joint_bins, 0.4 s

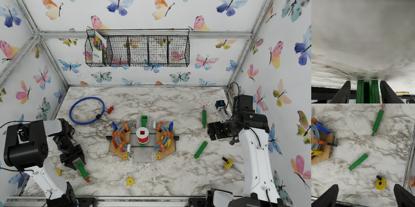R joints -12 69 73 -71 -8 -21, 254 -332 232, 41 7 -91, 19 -98 1, 90. L joints 14 106 54 -65 10 -21, 182 324 15, -38 -28 -88, 61 -79 -2, 47. Camera -122 -60 883, 63 0 -78, 0 -100 0

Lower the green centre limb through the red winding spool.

128 128 128 128 128 128 246 128 128 128 128 128 127 129
